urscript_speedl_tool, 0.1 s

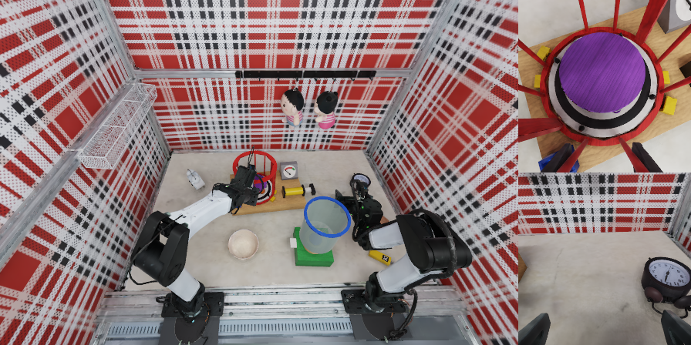R 385 730 529, 1 22 98, 100 0 -1, 94. L -35 709 511, 18 77 62, 96 0 -29, 51. Camera 837, 0 75 66, 100 -1 0

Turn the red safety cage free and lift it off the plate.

speedl(in_tool([0.000, 0.000, 0.000, 0.00, 0.00, 0.00]), a=5) # right
rq_move(0) # right
speedl(in_tool([0.006, 0.000, 0.002, 0.00, 0.00, 0.00]), a=5) # left
rq_move(148) # left
